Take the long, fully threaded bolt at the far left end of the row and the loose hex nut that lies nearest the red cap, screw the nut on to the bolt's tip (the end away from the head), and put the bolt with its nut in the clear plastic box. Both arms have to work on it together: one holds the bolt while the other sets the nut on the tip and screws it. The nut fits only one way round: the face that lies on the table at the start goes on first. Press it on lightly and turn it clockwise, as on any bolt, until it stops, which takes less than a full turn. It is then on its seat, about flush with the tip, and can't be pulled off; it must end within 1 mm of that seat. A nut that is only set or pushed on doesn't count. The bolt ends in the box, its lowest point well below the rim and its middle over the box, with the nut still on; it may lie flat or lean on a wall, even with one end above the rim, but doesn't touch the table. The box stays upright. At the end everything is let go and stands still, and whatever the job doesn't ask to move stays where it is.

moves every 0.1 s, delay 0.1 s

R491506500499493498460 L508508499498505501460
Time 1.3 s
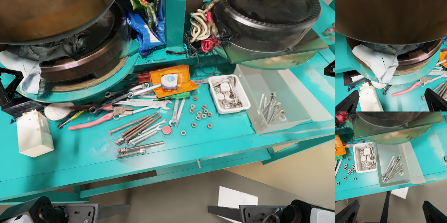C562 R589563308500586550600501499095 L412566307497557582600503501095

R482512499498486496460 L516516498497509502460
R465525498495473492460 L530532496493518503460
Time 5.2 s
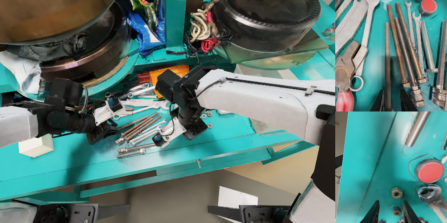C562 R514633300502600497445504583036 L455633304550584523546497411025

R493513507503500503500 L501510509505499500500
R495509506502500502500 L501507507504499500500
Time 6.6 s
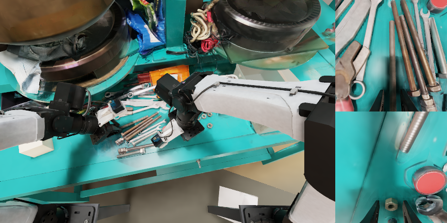C562 R512637302500600499445501583036 L455636307550582527546501411025

hold
hold
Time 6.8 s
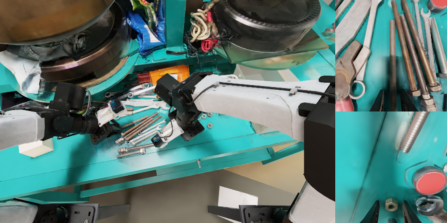C562 R512637302500600499445501583036 L455636307550582527547501411025

R500500500500500500464 L500500500500500500475
R500500500500500500464 L500500500500500500475
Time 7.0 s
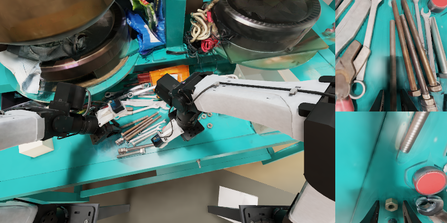C562 R512637302500600499445501583026 L455636307550582527547501412018

R500500500500500500484 L500500500500500500491
R500500500500500500484 L500500500500500500492
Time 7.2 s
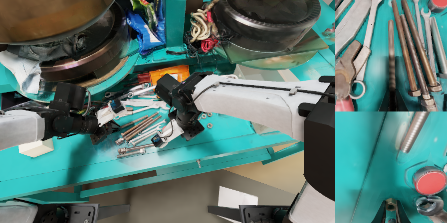C562 R512637302500600499445501583016 L455636307550582527547501412009

R500500500500500500484 L500500500500501500492
L500500500500501500492
R501487500 L501490500
R502474500 L501480499
R508462499500497509490 L509472497501503496492
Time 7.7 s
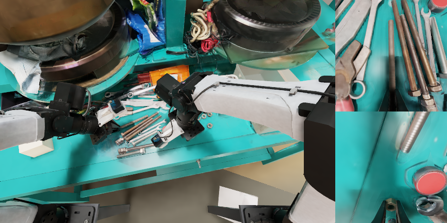C562 R513637302501600499444502583016 L455636306550583527547500412009

R512452501501494519490 L518464497503506492492
R519443500500489532490 L533461497506512482492
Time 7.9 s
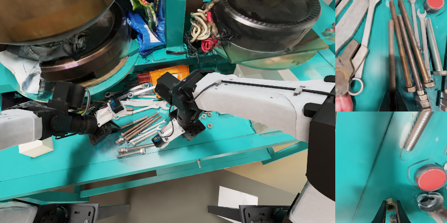C562 R514634301499600498443501582016 L455634305550583525546500411009

R521439501501486541490 L544460495508517473492
R511438501504481546490 L553459492509521467492
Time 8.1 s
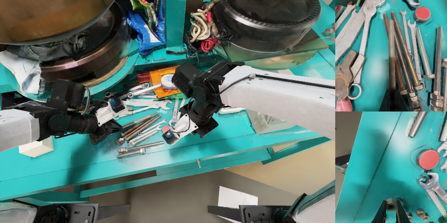C562 R520626301486599497442494581016 L459630304556580524542498409009

R501436498508477547490 L558456492512523463492
R488432496514476547490 L559458489512524463492
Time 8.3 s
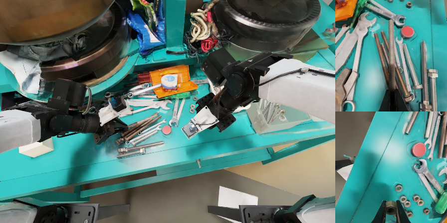C562 R525618303466594497441481578016 L466627303568571521534496406009

R481428494517476547490 L557459489511523463492
R478435492515482544490 L548461492510520468492
